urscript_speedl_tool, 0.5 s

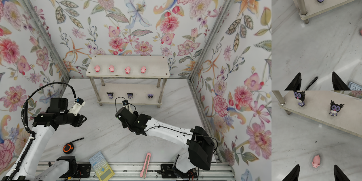R -45 716 392, -20 72 67, 94 -4 33, 59. L -323 699 375, 25 83 50, 90 -1 -43, 55. Camera 876, 0 77 64, 100 0 0

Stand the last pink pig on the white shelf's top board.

speedl(in_tool([-0.108, -0.019, 0.032, -0.14, 0.08, 0.12]), a=5) # right
rq_move(94) # right
speedl(in_tool([0.000, 0.000, 0.000, 0.00, 0.00, 0.00]), a=5) # left
rq_move(104) # left
